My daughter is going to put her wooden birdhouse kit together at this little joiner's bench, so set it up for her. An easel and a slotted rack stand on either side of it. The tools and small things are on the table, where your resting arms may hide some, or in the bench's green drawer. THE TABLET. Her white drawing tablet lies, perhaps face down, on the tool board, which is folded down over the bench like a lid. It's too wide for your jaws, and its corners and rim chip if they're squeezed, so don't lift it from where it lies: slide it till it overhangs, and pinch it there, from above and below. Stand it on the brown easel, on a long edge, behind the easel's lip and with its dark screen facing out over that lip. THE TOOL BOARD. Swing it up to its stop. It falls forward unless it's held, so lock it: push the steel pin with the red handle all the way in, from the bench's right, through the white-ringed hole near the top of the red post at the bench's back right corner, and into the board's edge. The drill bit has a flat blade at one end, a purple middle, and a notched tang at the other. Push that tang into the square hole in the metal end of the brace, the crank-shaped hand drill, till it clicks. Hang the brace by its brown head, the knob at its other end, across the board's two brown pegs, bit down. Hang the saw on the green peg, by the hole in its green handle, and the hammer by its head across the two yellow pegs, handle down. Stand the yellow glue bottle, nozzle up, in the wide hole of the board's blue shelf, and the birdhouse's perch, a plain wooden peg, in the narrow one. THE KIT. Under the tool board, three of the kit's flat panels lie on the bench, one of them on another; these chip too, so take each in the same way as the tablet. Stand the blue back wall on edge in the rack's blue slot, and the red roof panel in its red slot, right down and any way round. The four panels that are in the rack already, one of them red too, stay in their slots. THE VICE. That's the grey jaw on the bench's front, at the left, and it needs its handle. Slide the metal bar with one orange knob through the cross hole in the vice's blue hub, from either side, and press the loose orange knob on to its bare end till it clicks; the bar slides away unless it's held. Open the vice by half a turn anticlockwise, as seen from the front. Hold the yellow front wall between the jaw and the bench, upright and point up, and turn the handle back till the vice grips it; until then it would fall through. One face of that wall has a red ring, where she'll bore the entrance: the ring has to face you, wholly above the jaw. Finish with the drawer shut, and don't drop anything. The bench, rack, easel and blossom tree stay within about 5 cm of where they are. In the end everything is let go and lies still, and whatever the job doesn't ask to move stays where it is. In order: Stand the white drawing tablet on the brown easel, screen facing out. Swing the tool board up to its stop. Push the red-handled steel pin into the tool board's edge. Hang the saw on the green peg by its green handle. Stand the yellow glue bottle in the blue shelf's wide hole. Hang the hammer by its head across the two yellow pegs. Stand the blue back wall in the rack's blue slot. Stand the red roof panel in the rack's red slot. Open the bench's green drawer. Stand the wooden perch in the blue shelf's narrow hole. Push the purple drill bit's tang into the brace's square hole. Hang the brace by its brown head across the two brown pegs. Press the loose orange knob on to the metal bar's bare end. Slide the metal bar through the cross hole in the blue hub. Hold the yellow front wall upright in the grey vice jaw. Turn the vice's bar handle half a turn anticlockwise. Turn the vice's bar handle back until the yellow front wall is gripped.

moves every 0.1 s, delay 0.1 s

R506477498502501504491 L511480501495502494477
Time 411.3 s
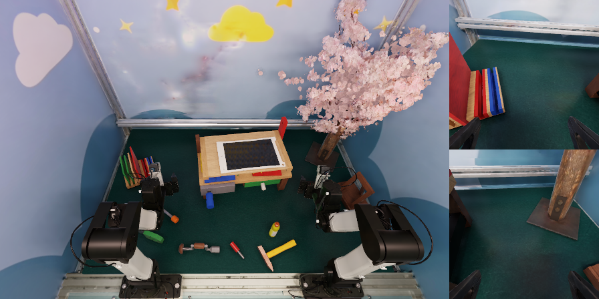C551 R596704378510537592599499490095 L435703378489535593599498512096

R513455496504503508491 L522461502490503488477
R516432494508505512485 L532442504488504483463
R513423496509505515489 L538444502484505481475
R505432493506503518481 L540469495475505480463
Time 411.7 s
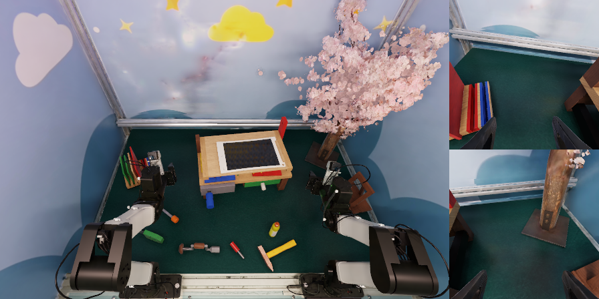C551 R601684376512527595599508485077 L443680383498535594599485508049

R500444489503503521487 L541487491470505480475
R493452485503502524480 L544489490470505479463
R488453483504502525486 L545486493472505479475
R483457482506503527483 L548488496473504479492
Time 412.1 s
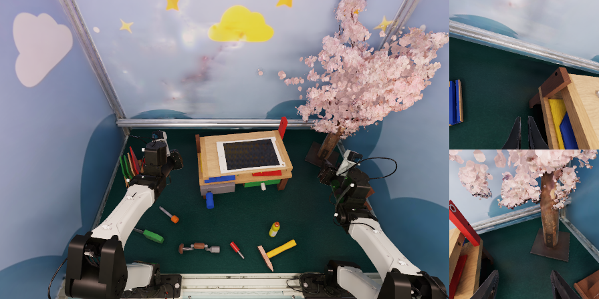C551 R601666373510522597594529484051 L456668385513552584594467506000

R479459481507503527490 L550489496473504479500
R477468482507503526494 L548492496475504481500
R481473483507505524500 L545493497478504482500
R486478486506506521500 L537496496481503485500
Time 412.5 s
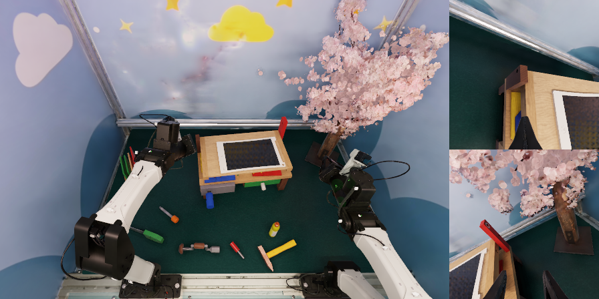C551 R591657367503518598585552488040 L472661388529563572586450509000

R486480485506506520500 L538497497482503486500
R485481484507507521500 L540495500483503486500
R484482484507506520500 L540493501485503486500
R484487484507507520500 L542495502485503486500
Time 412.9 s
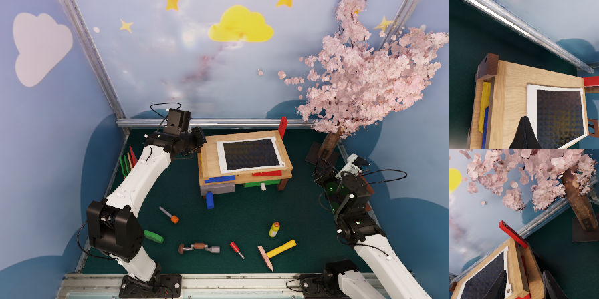C551 R582653363499513599573568491040 L484658391540568562579440514000

R484494484506508520500 L543496503485503486500
R484500484505508519500 L543496504486503486500
R483502484505508520500 L544499504486503486500
R484501485506509521500 L544501504485503487500
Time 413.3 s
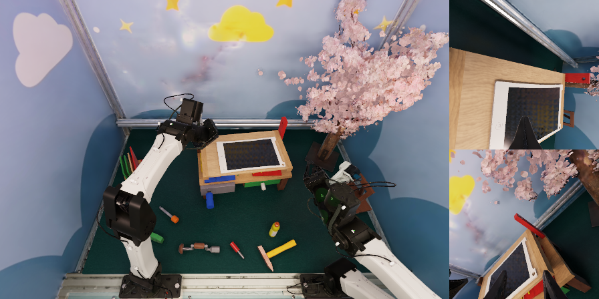C551 R572654357497511599561579493040 L497656394551568553570432519000

R483500485507509521500 L545501506486503487500
R482503485507509522500 L546503507486504487500
R481505485506510522500 L546505505486504487500
R479508485506509522500 L546506506486503487500
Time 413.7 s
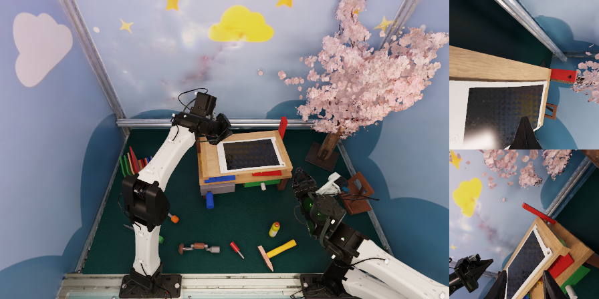C551 R561657352495507600546589496040 L511656399562565544562425524000

R479509486506509522500 L532505501489502491500
R480510486506509523500 L518504497492502495500
R479509486505509523500 L506502494494501498500
R490501490505508520500 L502499496497500498500
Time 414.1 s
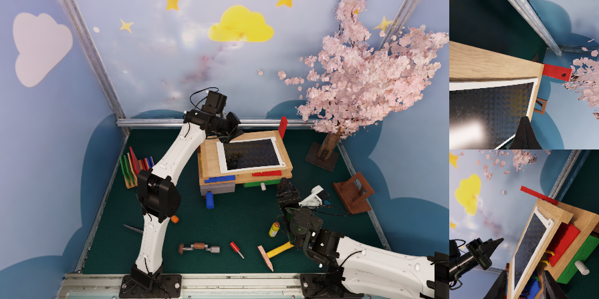C551 R549665347495506600532595496040 L518657400567564538557423529000

R489503491505508519500 L502501498
R486507490504507519500 L502503498
R479515488503506517500 L501503498
R484511490503505515500 L501503499
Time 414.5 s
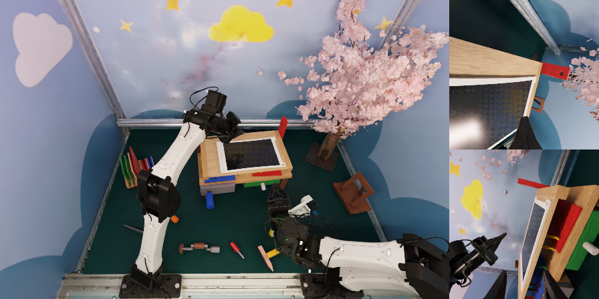C551 R541670344497503600520598497040 L519657400568563538555422530000

R490505492503505515500 L501503499
R492502494503505514500
R490504494502504512500
R491504495502504510500
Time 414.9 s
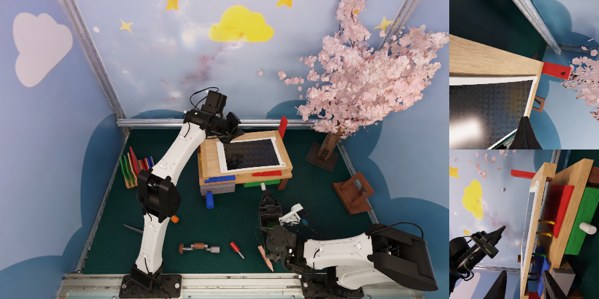C551 R536674341498501600511599499040 L519658399568564537556423531000

R492500496502503510500
R493497497502503509500
R493496497501503508500
R492498497501503507500
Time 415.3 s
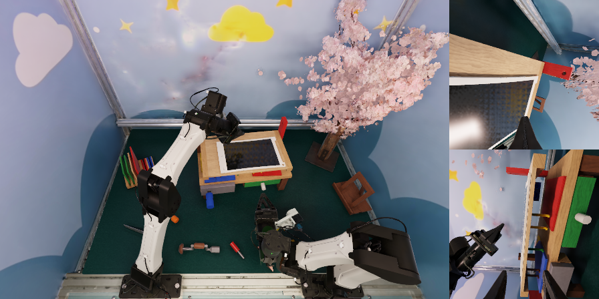C551 R534676340499500600505600500040 L519658399568564537556423531000

R492499497501502506500
R493501498500502505500
R495499499500502504500
R497497499500502503500
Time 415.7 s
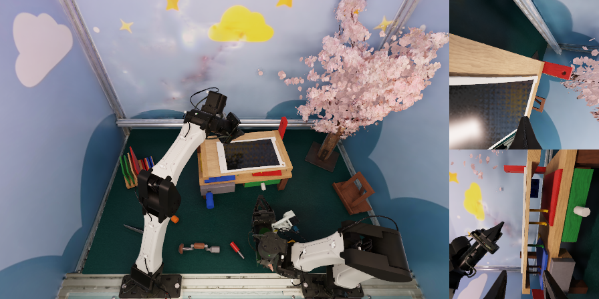C551 R532677339499500600500600500040 L519658399568564537556423531000

R498498499
hold
hold
hold
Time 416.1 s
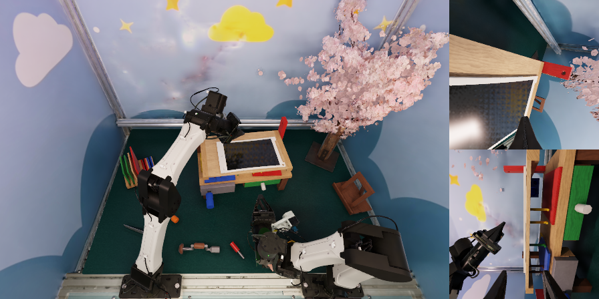C551 R532676339500500600498600500040 L519658399568563537555423531000

hold
hold
hold
hold
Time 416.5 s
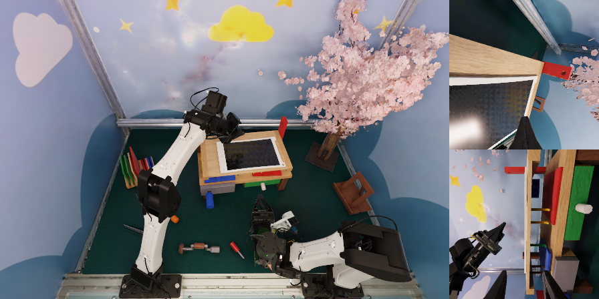C551 R532676339501500600499600500040 L519658399568563537555423531000

hold
hold
hold
L502511509
L504523518500501501500
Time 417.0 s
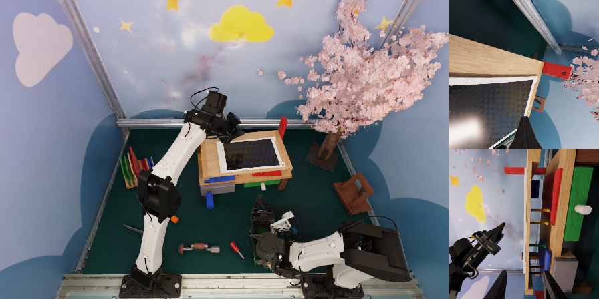C551 R532676339501500600499600500040 L519658399568563537555423531000

L503523518
L504532523
L504531525
L503524527503501499500
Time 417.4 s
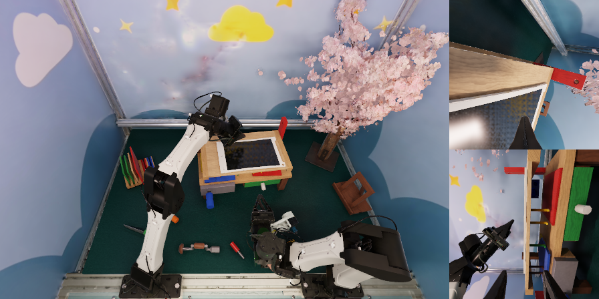C551 R532676339501500600499600500040 L521668404567566535557425533000

L501523527503500499500
L498517521503500499500
L496512516504500499500
L496505512504500499500
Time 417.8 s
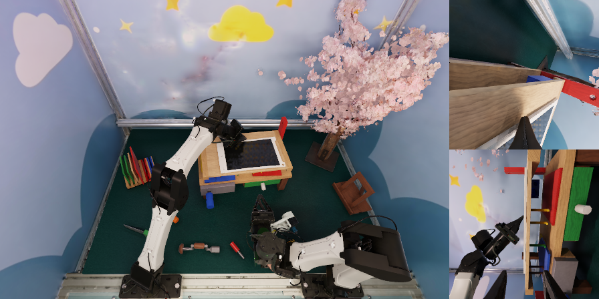C551 R532676339501500600499600500040 L522674409568565535557424531000

L496507508
L495506506
L495505505
L494505504
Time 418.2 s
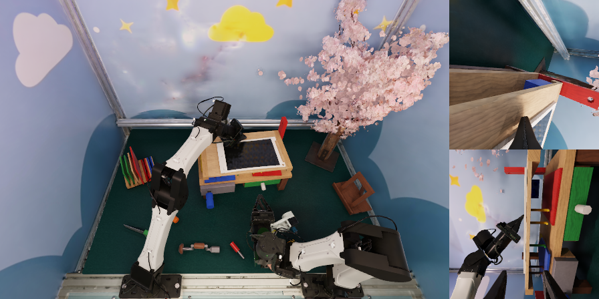C551 R532676339501500600499600500040 L523675410568564536556423530000

L494504503
L495505499
L497504495
L501503485
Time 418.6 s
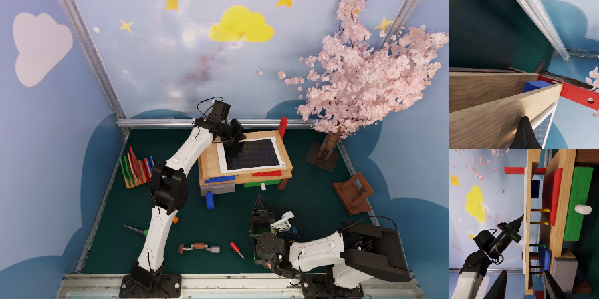C551 R532676339501500600499600500040 L523676411569562538555422528000

L505502474497500502500
L502502476496500502500
L505503472495500502500
L508504472495500502500
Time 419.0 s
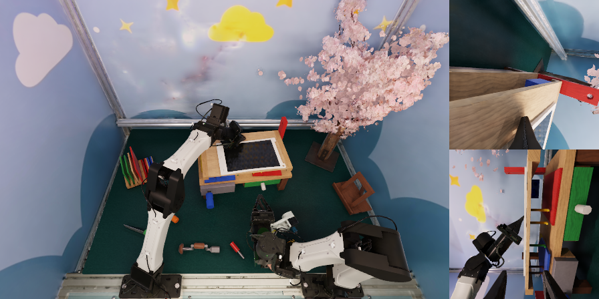C551 R532676339501500600499600500040 L522676409569561540555421526000

L509504469494500502500
L509505472494501502500
L509506474493501502500
L508507475493502502500
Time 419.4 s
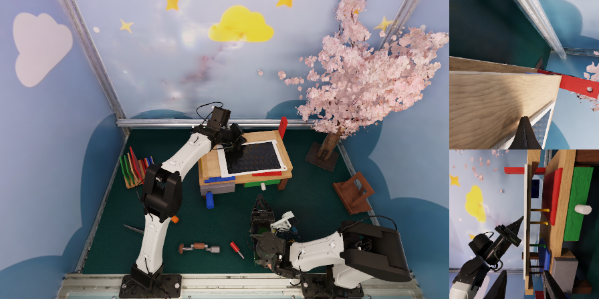C551 R532676339501500600499600500040 L523675405568560541555420526000

L508507474493502502500
L508507472493502502500
L508507472493502502500
L508507474493501502500
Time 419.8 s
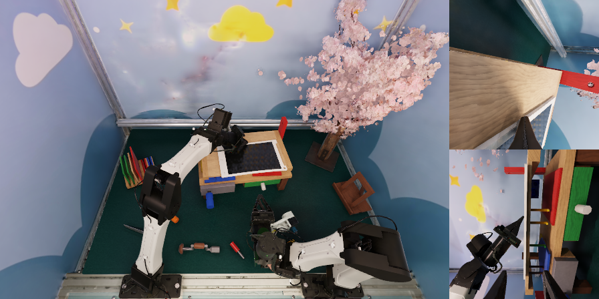C551 R532676339501500600499600500040 L524675402569560541555420526000

L506507478494501502500
L505507481494501502500
L504507484494501503500
L504507484494501503500
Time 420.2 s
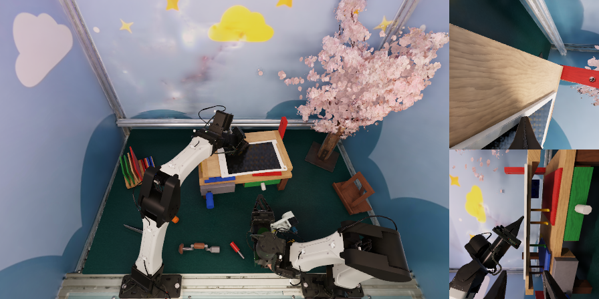C551 R532676339501500600499600500040 L525675400569560540554420526000

L504507484494501503500
L504507484494501503500
L503507485494501502500
L501506488494501502500
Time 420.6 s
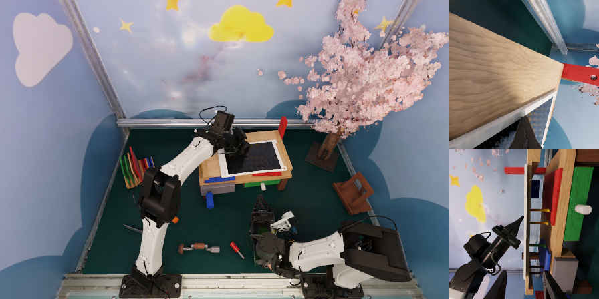C551 R532676339501500600499600500040 L526675398569561539555421527000

L499506492495500502500
L498506493496500502500
L499505494496500501500
L499505495497501501500
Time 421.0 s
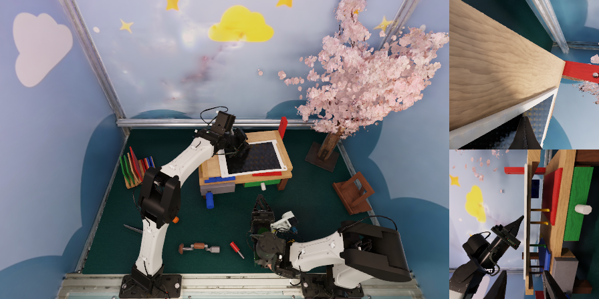C551 R532676339501500600499600500040 L526675397568562538555422528000

L499505497
L499505498
L499504498
L499504498
L499497498
L499490498
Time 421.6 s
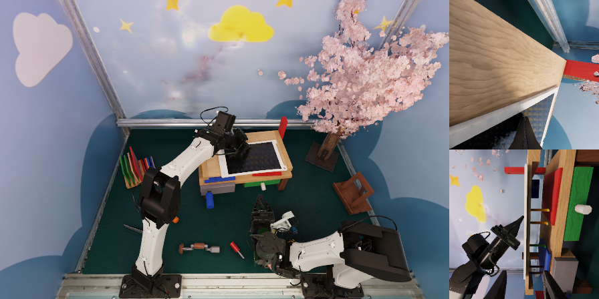C551 R532676339501500600499600500040 L526675397568563538555422529000

L498487500
L499485504
L496486516503501500500
L494486526506501500500
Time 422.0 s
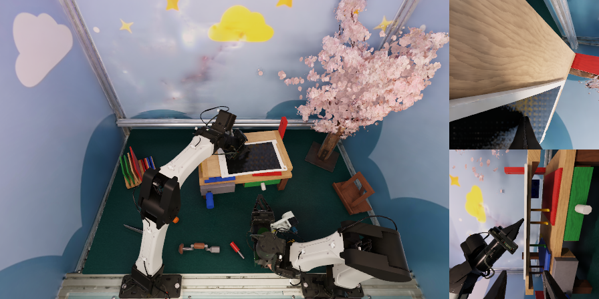C551 R532676339501500600499600500040 L525675392566569530559427535000

L492486537507502500500
L488489541508503500500
L485491543508502499500
L485493539508502499500
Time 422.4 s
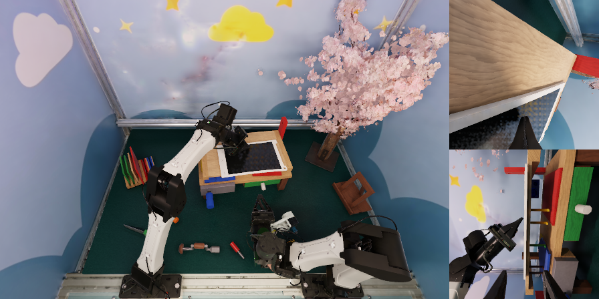C551 R532676339501500600499600500040 L524674398566571526562429534000

L490494531508501499500
L495493526509501498500
L497494523510500498500
L497495524510499497500
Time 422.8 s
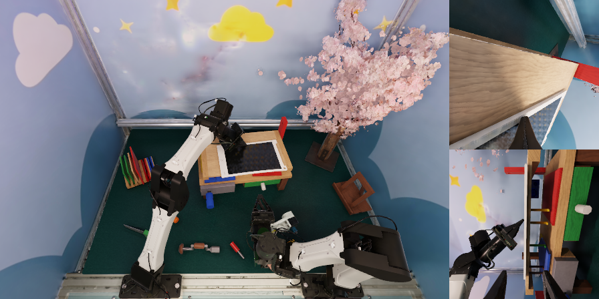C551 R532676339501500600499600500040 L522675400565572524564431533000

L497498524510499497500
L497501525509499497500
L497504524509498497500
L497505524510498498500
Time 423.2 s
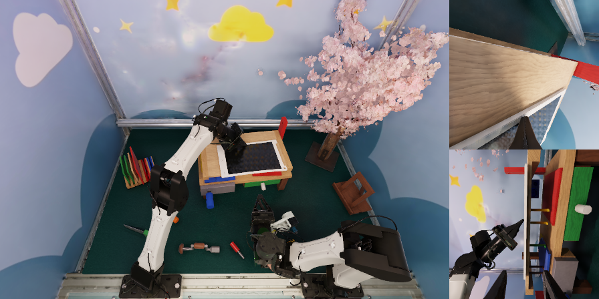C551 R532676339501500600499600500040 L522675400567570523563429533000

L497505524510497499500
L496505525509497500500
L495505525508496500500
L495505525508496500500
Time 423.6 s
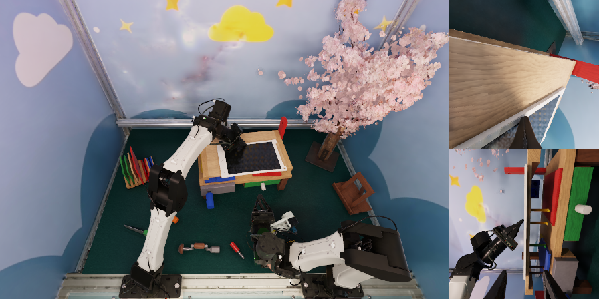C551 R532676339501500600499600500040 L522675400568569523562428532000

L495505525508496500500
L495506524508496500500
L496506522508496500500
L497507520508496501500
L499507515508497501500
L502507510507497501500
L503508505507497501500
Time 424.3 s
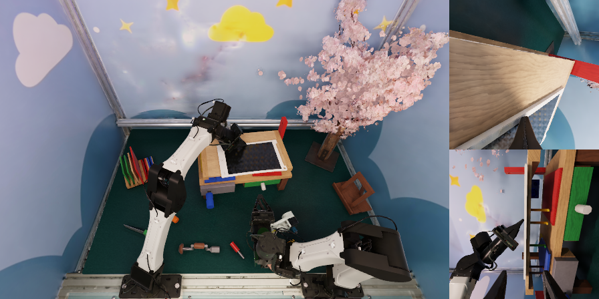C551 R532676339501500600499600500040 L522675400569568525561427530000

L504507502506497502500
L504507502504497501500
L504507500502497501500
L505507497
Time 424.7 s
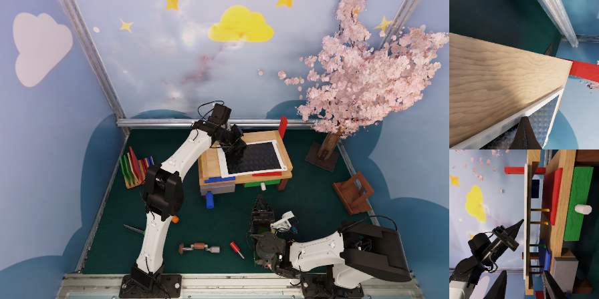C551 R532676339501500600499600500040 L522675399568567530561426527000

L506507495
L506507493
L506507493
L506507493
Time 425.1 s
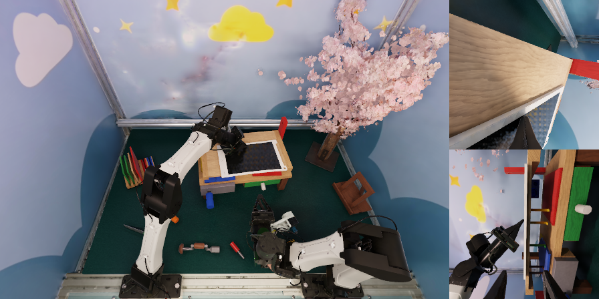C551 R532676339501500600499600500040 L523675397567567531561426528000

L506507495
L505507497
L505507499
L504507500
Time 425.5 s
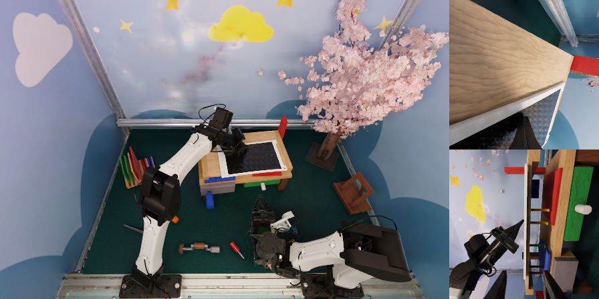C551 R532676339501500600499600500040 L523675396567567532561426528000

L504507500
L504507500
L504507500
L504507500
L504507500
L504499500
L504491500
L503488502
L503487508
L499487525505498497500
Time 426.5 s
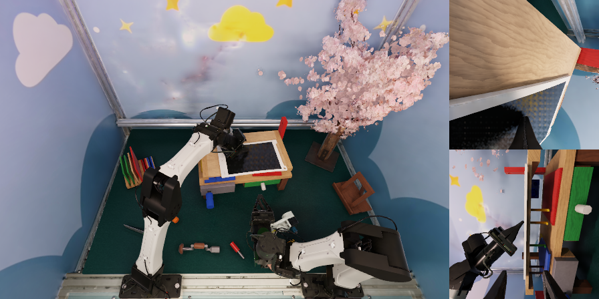C551 R532676339501500600499600500040 L524675391565571525564430532000

L496488538508497496500
L494489545509497495500
L492489549511497494500
L490489550511496494500
